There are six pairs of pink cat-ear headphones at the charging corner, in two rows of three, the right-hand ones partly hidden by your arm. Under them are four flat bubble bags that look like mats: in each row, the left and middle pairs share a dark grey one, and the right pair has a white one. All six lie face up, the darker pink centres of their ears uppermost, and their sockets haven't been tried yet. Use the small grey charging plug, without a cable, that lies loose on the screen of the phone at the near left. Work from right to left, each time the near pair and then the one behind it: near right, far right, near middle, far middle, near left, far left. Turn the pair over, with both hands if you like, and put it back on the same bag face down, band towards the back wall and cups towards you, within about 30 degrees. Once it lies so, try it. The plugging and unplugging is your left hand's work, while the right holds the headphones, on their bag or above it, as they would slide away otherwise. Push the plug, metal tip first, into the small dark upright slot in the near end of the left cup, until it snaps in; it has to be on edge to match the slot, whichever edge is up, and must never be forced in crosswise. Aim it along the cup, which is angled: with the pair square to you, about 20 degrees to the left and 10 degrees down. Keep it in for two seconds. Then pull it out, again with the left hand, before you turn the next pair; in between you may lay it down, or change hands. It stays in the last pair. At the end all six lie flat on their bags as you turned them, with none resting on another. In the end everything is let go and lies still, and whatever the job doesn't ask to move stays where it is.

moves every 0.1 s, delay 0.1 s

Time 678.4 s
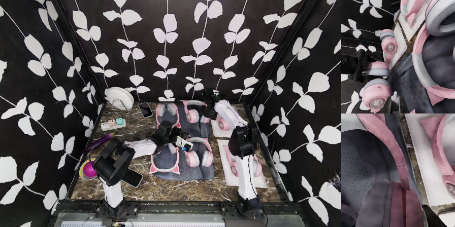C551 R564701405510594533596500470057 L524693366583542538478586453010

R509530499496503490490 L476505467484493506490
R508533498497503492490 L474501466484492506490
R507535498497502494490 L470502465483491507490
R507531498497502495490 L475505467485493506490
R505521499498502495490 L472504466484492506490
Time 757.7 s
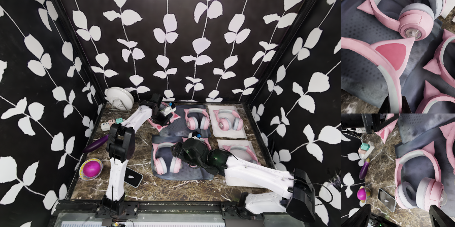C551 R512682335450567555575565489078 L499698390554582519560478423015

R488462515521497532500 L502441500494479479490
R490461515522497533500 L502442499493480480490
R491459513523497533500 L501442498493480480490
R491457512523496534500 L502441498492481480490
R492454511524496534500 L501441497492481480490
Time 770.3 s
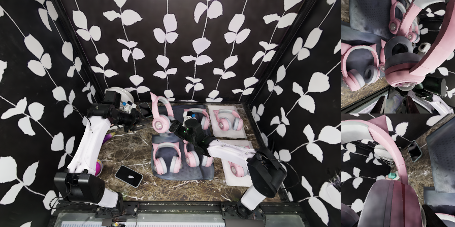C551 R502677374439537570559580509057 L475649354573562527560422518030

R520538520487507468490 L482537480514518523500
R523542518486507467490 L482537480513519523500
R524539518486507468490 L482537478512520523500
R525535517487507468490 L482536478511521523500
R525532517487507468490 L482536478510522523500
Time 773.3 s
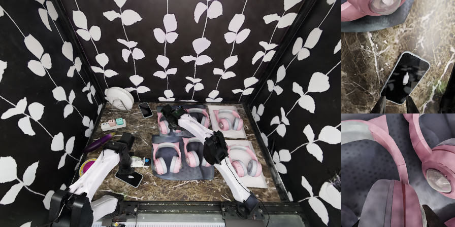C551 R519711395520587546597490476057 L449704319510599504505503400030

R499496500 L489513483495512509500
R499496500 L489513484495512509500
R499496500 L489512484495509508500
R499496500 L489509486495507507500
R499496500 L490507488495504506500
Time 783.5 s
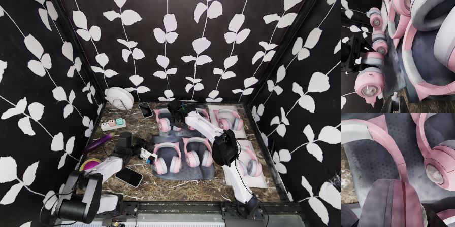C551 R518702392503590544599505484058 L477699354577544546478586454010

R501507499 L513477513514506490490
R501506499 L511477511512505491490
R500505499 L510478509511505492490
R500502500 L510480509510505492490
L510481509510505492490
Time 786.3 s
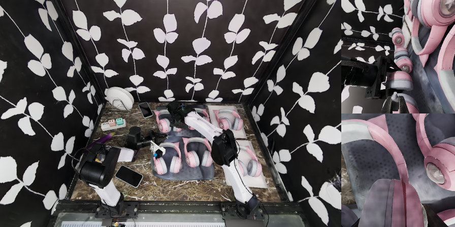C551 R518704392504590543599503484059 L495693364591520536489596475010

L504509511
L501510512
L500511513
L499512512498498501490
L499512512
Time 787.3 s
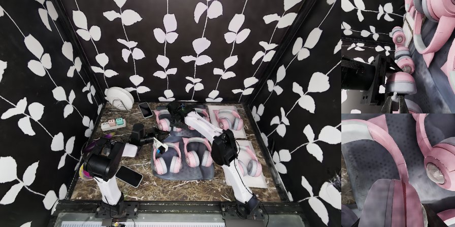C551 R518704392504590543599503484059 L498694370592519535489596476010

L498509503
L497510504
L498509503
L498506502
L498502502
L498500502
L498500502
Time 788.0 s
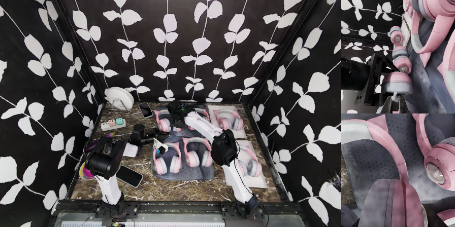C551 R518704392504590543599503484059 L498697370591520535489596474010

hold
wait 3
L499501501
L498501503500498500490
L498502504500497501490
L498502505500496501490
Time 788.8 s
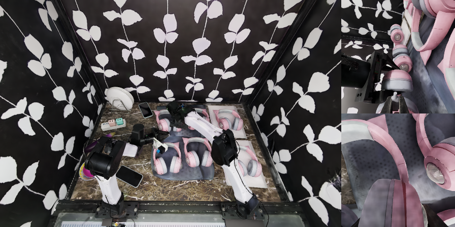C551 R518704392504590543599503484059 L497697371591520537489596475010

L497502505500496501490
L497502505500496501490
L497502505500496501490
L497502506500496501490
L498502504500497501490
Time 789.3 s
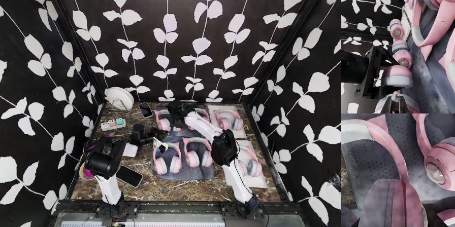C551 R518704392504590543599504484059 L496697373588521541489596474010

L499502503
L499501502
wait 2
R500502495498499499490 L492501507
R500503491497498499490 L486501512
R500503490497497499490 L486501512
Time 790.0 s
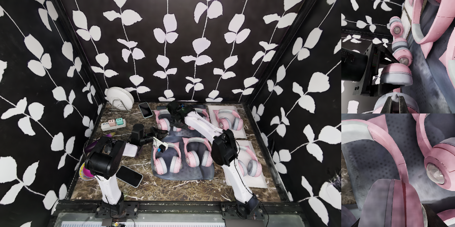C551 R518704392504590543599504484058 L495697374588522542489596474010

R500505487495496498490 L484501512
R498506481493495498490 L483502511
R497506478492494498490 L483501512501498502490
R497507478491494498490 L486501512501497502490
R498507478491494497490 L487500510501498502490
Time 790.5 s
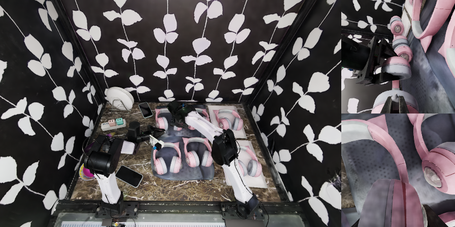C551 R519704393505589545598504483058 L490697376589521541489596474010

R499506479492494497490 L487500509501500501490
R500506480492494497490 L485500509501501501490
R501506481492494496490 L485500509501501501490
R502507480492495496490 L485500509500501501490
R502507481492495496490 L487500509
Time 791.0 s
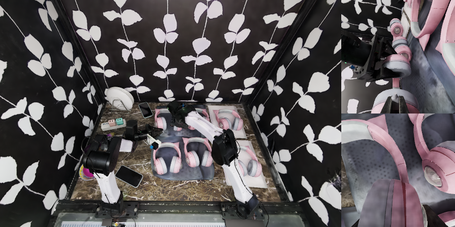C551 R519704393505590544598503483058 L487697377591521536488596474010

R501506481492494497490 L489500509
R501506481492494497490 L492500508501497501490
R501506481492494497490 L493500508501497501490
R501506481492494497490 L493500508501497501490
R501506482493495497490 L493500509502496501490
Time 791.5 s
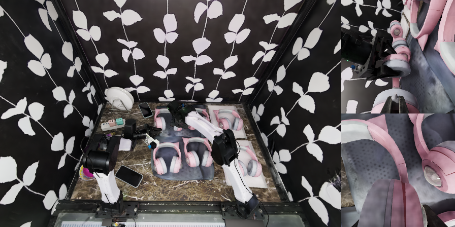C551 R519704392505590544599503483058 L486697376592521533488596474010

R500505483493495497490 L493499510502496502490
R500503485494495498490 L494497510503496502490
R499502486495495498490 L494496510503495502490
R498502486495495498490 L494495511504495501490
R498501486495495499490 L494495511504495501490
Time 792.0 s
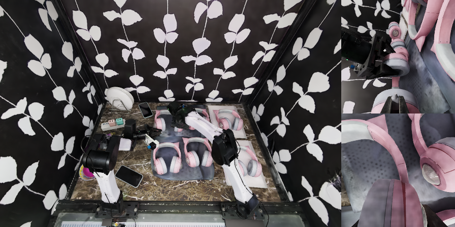C551 R520705392506590542599501483058 L486698376592522532488595472010

R497501487495495499490 L494494511504495501490
R497501487495495499490 L494494511504495501490
R497501487495495499490 L494494511504495501490
R497501487495495499490 L494494511504495501490
R497500487495495499490 L494494511504495501490
R497500487495496499490 L494494511504495501490
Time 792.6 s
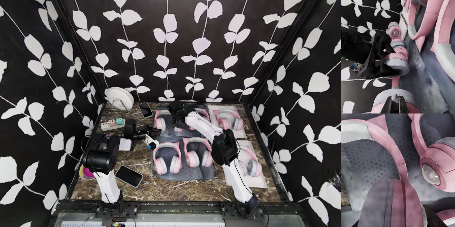C551 R520705392506590542599501483058 L486699376592522532488595472010

R497501487495495499490 L494494511504495501490
R497500487495495499490 L494494511504495501490
R497500487495495499490 L494494511504495501490
R497500487495496499490 L494494511504495501490
R497500487495495499490 L494494511504495501490
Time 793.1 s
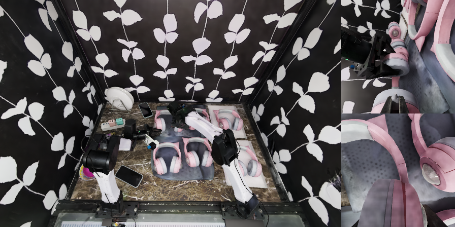C551 R520705392506590542599501483058 L486699376592522532488595472010

R497501487495495499490 L494494511504495501490
R497501487495495499490 L494494511504495501490
R497500487495495499490 L494494511504495501490
R497501487495495499490 L494494511504495501490
R497501487495496499490 L494494511504495501490
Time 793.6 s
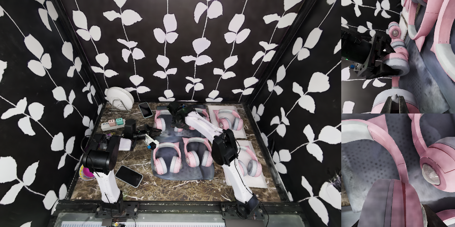C551 R520705392506590542599501483058 L486699376592522532488595472010

R497501487495495499490 L494494511504495501490
R497500487495495499490 L494494511504495501490
R497500487495495499490 L494494511504495501490
R497501487495495499490 L494494511504495501490
R497501487495495499490 L494494511504495501490
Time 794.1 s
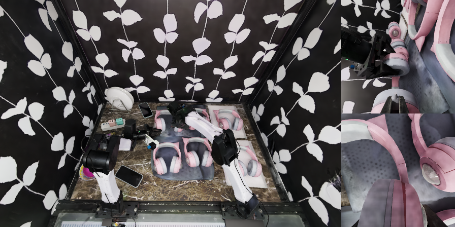C551 R520705392506590542599501483058 L486699376592522532488595472010

R497500487495495499490 L494494511504495501490
R496498495499498501490 L505495507504493501490
R494495503503501503490 L516496502504491502490
R494495503502501503490 L526496498504490502490
R495495501502500503490 L529497495503488502490
R495495501502500503490 L516496499502489501490
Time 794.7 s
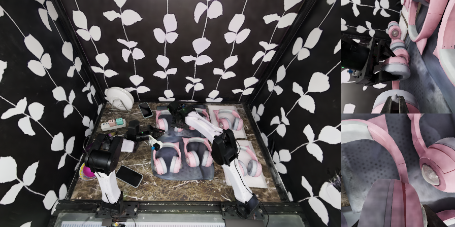C551 R521705391507591542599501483058 L493699375590523536487596474010

R494495502502501503490 L504495503501492500490
R493492504503501503490 L497492504502494499490
R494491504503501503490 L497492504502495499490
R494492504503501503490 L497492504502496499490
R495493503503501503490 L497493503502496499490
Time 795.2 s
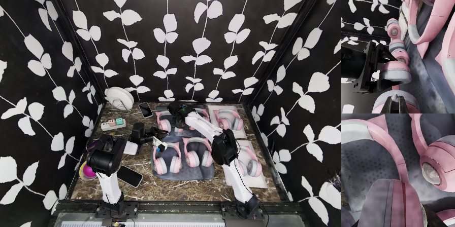C551 R520706391506591542599501484058 L495700374589523539487595473010

R495493502502501502490 L497493502502496499490
R496493502502501502490 L497493502502496499490
R497495501 L498495501501497499532
R498498499 L498498499500498500532
L499499499499499500524
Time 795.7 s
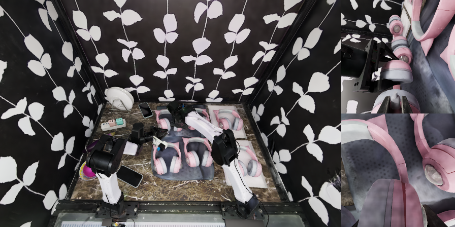C551 R518705391504590543599503484057 L494698376587522544489596475040

R503498503 L502501495
R504499503 L502501496
R503499503 L502501496
R503499503 L502501496
R503499503 L492498490
R503498503 L481496485
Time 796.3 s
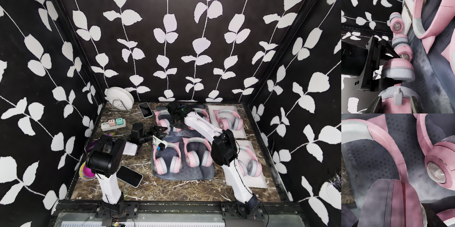C551 R518705391504590543599503484057 L494698376587522545489596474041

R503498503 L470493479
R502498504 L467491475500505500500
R501498504 L477495475500507500500
R500498503 L479496473499509499500
R500498503 L478498470498509499500
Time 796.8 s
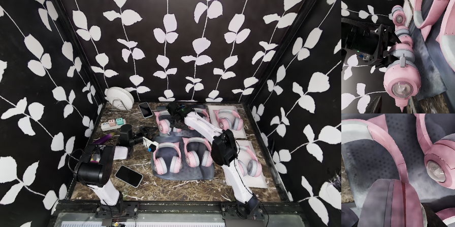C551 R518705391504591542599503484057 L479693372583522551490596475041

R502495504503502497490 L486501474497509499500
R503493506504504494490 L496501480498509499500
R504492508505506491490 L507504485498509499500
R506499508504508487490 L509506487497508499500
R506524504500507486490 L508505489498507499500
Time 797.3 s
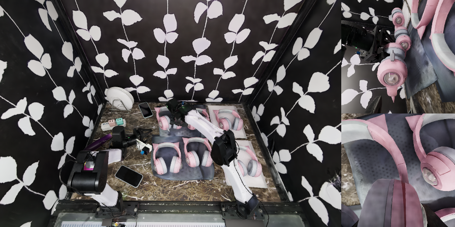C551 R518696395507587550598503481057 L472692368584522550489596475041

R506546500496506486490 L508504490498507499500
R507554497494504488490 L507503491498506499500
R506548500496504491490 L505503494499505499500
R504537500498503494490 L503502497
R503533501500503496490 L501502499
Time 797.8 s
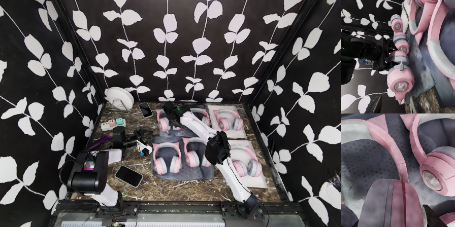C551 R519705395516587547597494478057 L474692366587522544489596475041

R502533500500502496490 L500502500
R502531500500502497490 L500503501
R500523501501502498490 L500502502
R500520502 L500501502
R500515501
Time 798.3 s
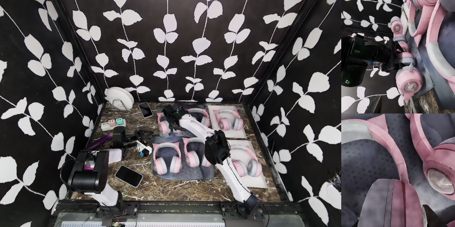C551 R519712395518587546597492477057 L474693365588522543489596474041

R501514500500502497490 L499499502
R502511500500502497490 L499499502
R502511500500502497490
R502511500500502497514
R502511499500502497512
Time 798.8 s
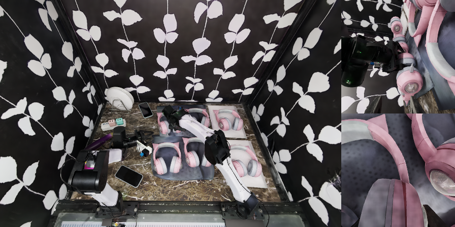C551 R519713395517587546597493477059 L474693365588522543489596474041

R501511499500501497511
R502514497498500497500
R502515496497500497500
R502514496497500498500
R500501491497500498500
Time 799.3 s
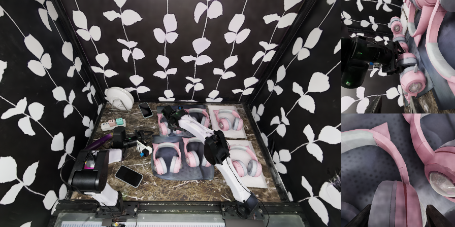C551 R519713396519585548597493475070 L474693365588522543489596474041

R498491485497499498500
R496477478497499498500
R493465473497498499500
R492463476
R493455478
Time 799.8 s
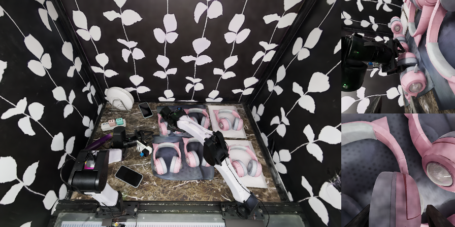C551 R517711391522586546596489476070 L474693365588522543489596474041

R498451482
R500449484502500503500
R502455486502500503500
R504460486
R504461489
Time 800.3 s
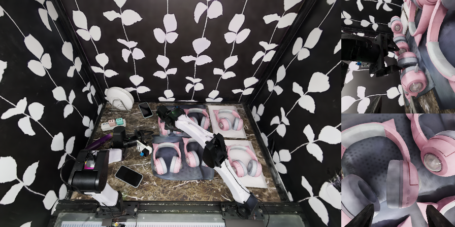C551 R514703387521586546597489477070 L474693365587522543489596475041

R504461491502500502500
R504463492503500503500
R505468491
R504468491
R504466491502500502500
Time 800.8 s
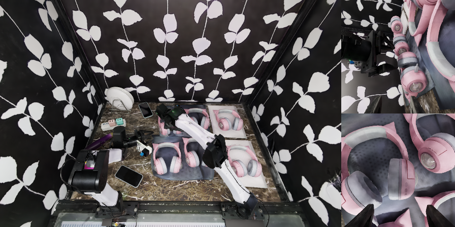C551 R514698385520586547597490477070 L474693365587522543489596475041

R504465493503500502500
R504471494503500502500
R505476494
R505477495
R506477495
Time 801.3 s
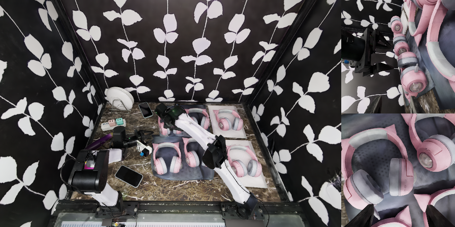C551 R513695384520586548597491477070 L474693365587522543489596475041

R505476495
R505476496
R504477497502500502500
R503483497
R502492498
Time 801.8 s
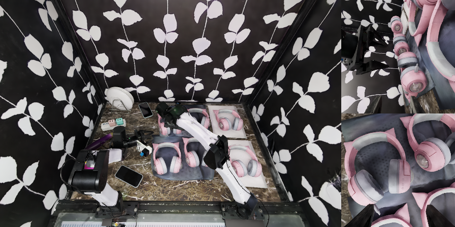C551 R514689383519585549597492476070 L474693365587522543489596474041

hold
hold
hold
R499502501
R499503501
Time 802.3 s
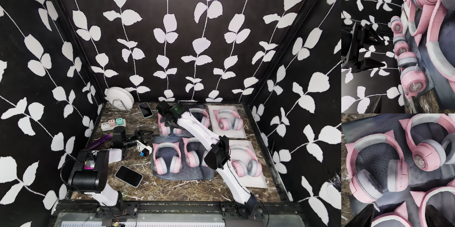C551 R515688383519585549597492476070 L474693365587522543489596474041

R499504501
R499504501
R499504501
R499504501
R499504501
R500504501
R500505500
R500506500
R500506500
R500506500
R500506500
R500506500
R500505500
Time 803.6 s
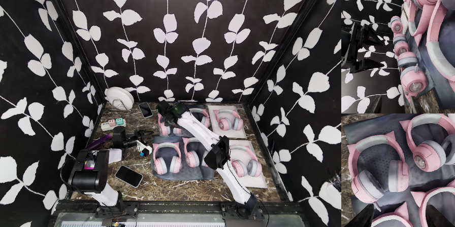C551 R514688383518585549597493476070 L474693365587522543489596474041

R500504500
hold
hold
hold
hold
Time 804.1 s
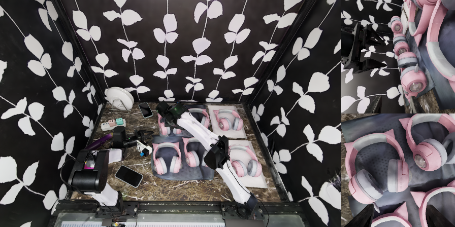C551 R514689383519585549597492476070 L474693365587522543489596474041

hold
hold
hold
hold
hold
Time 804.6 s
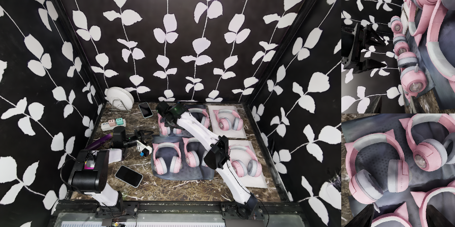C551 R514689383519585549597492476070 L474693365587522543489596474041

done
